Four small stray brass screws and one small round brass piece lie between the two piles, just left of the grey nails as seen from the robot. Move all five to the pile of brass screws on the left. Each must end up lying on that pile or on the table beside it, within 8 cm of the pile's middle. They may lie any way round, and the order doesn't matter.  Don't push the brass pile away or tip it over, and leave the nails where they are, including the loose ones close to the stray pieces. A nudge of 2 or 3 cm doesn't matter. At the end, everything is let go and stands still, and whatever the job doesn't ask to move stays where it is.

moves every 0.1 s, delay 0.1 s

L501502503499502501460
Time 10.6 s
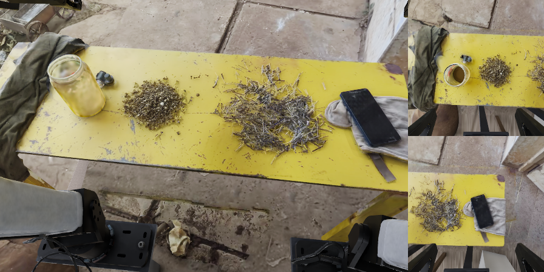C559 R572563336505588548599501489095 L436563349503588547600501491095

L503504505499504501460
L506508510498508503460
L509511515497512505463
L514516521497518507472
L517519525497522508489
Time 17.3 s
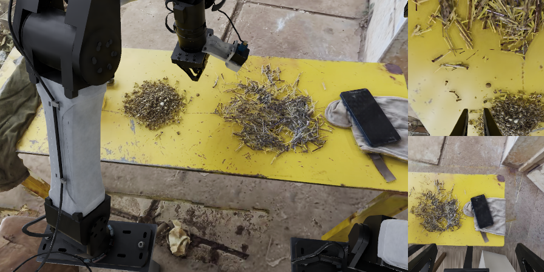C559 R572563336505588548599501489095 L486627370500600500473500404020

L515502522504500497500
L515500522505500497500
L514501520505500497500
L513502517504500497500
L512502518504499497500
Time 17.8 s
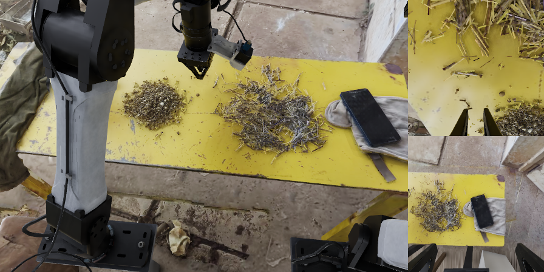C559 R572563336505588548599501489095 L489630374500600502473502404020

L512502517504499497500
L510500514504499497500
L510500513504499498500
L510501512504499498500
L510501512503499498500
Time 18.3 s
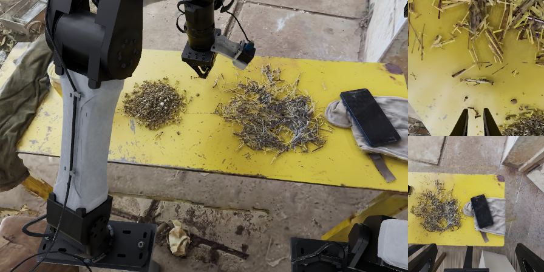C559 R572563336505588548599501489095 L491633377501600502472503404020

L508501511503499498500
L506500510503499498500
L505498509503499498500
L505497508503499498500
L505496508503499498500
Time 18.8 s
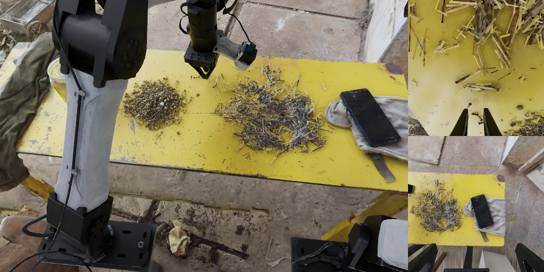C559 R572563336505588548599501489095 L491634378501600503472503404020

L505497508503499498500
L505497508503499498500
L505496508503499498500
L505497508503499498500
L505497508503499498500
L505497508503499498500
L505497508503499498500
L505496508503499498500
L505497507503499498500
L504497505
L503498503
L502498502
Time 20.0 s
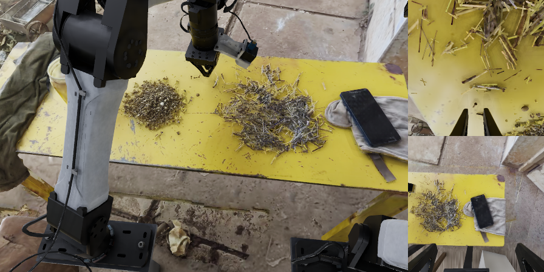C559 R572563336505588548599501489095 L492633379502600504472505404020

L502498502
L502498502
L502498502
L502498502
L502498502
L502498501
L502498501
L501498501
L501498501
L501498501
L502501499499500499500
L502504498
L503506497498500499500
L503507497
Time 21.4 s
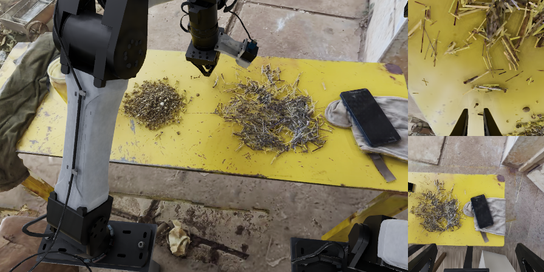C559 R572563336505588548599501489095 L493634380502600505473505404020

L502509496
L501509496497500500500
L501509496497499500500
L500511495496499500500
L500511495496500500500
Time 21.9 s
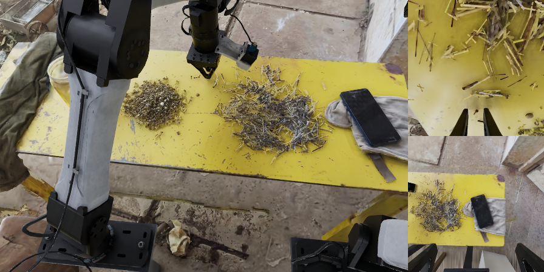C559 R572563336505588548599501489095 L493636379502600503473503404020

L500509495497500500500
L500500500500500500500
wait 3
L500500500500500500486
L500500500500500500486
L500500500500500500494
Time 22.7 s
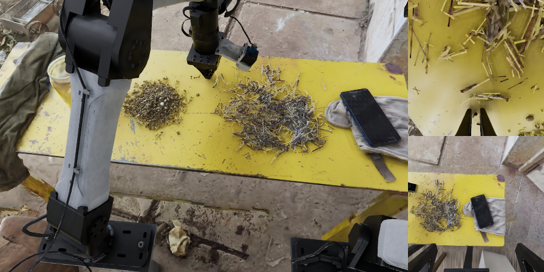C559 R572563336505588548599501489095 L493636379502600503473503404004

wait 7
L500496500500500500496
L500491500
L497484498
L493477494499499500507
L481475485
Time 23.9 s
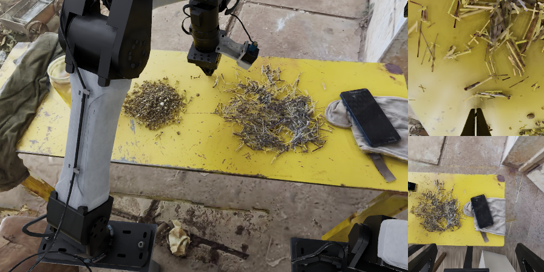C559 R572563336505588548599501489095 L493635379502600503473503404004

L470471479499499501500
L472471480
L467475481
L463483480501499500500
L459489475
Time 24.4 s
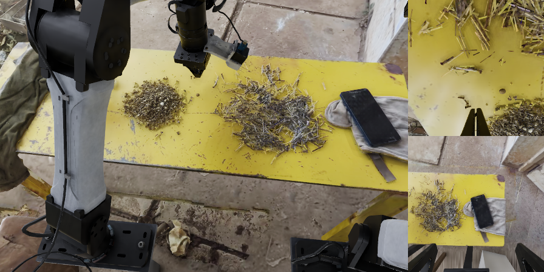C559 R572563336505588548599501489095 L482630370500600499475499403004

L458490478
L460490480503500499500
L466491483503501499500
L471493486503501499500
L480493492503501499500
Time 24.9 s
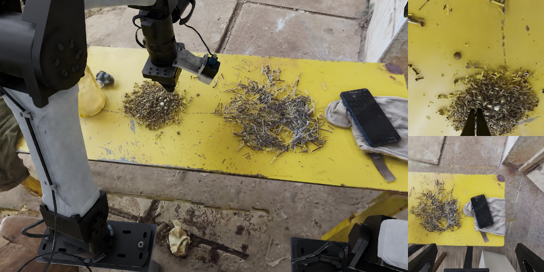C559 R572563336505588548599501489095 L469630362500600498478498403004

L484494494
L490493497503501499519
L493493498503501499519
L495492498502501500513
L496492499
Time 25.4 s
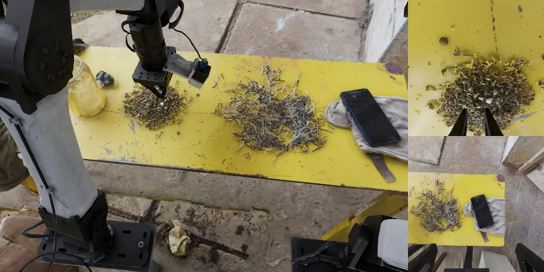C559 R572563336505588548599501489095 L466630361500600499477499403022

L495492498
L495492498
L499492504503500499500
L502491509504500499500
L511490521505499499500
L519490532506499498500
L524496536505498498500
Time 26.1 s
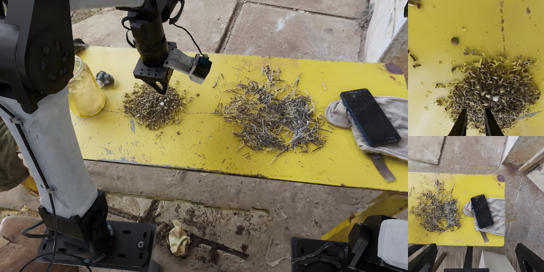C559 R572563336505588548599501489095 L469627369502600505478505403023

L524503528502498499500
L521505520501497500500
L512502510
L509502506
L508503506
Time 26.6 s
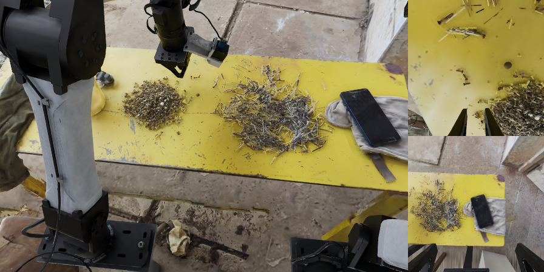C559 R572563336505588548599501489095 L477629376503600507479508402023

L509505507
L508506505499498501500
L505504502
L503503501
L503503501499498501500
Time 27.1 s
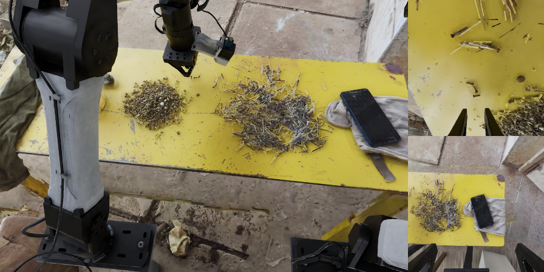C559 R572563336505588548599501489095 L480632379503600507480507402023

L503505501
L503505501498499501500
L502504499
L501503499
L501500498
